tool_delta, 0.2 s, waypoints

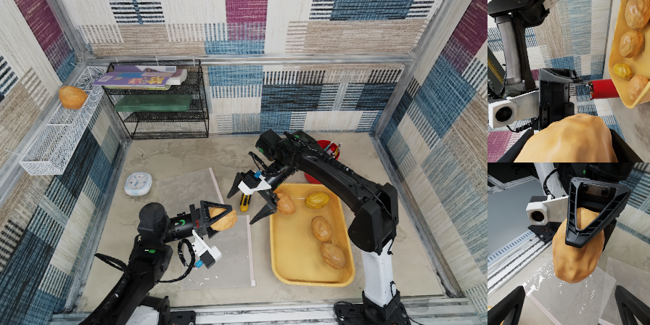R -3 634 369, -71 46 -53, -64 -12 76, 94. L -44 633 344, 96 -1 29, -3 99 11, 71. Camera 885, 0 77 64, 100 0 0

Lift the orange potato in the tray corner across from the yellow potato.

R471497487486491518501 L486486469508489486460
